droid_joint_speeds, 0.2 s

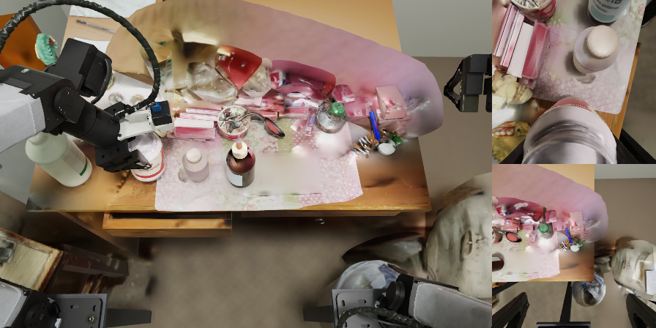R joints -14 76 99 -84 -5 -11, 270 -360 324, 48 -2 -87, -2 -100 1, 93. L joints -18 94 64 -48 23 57, 290 145 97, 6 -43 -90, -98 -21 3, 63. Camera 1 -25 720, 38 -3 -92, -2 -100 3

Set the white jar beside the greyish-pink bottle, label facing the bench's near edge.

[0.00, 0.00, 0.00, 0.00, 0.00, 0.00, 0.00, -0.02, 0.12, -0.01, -0.04, 0.06, 0.35, 0.76]
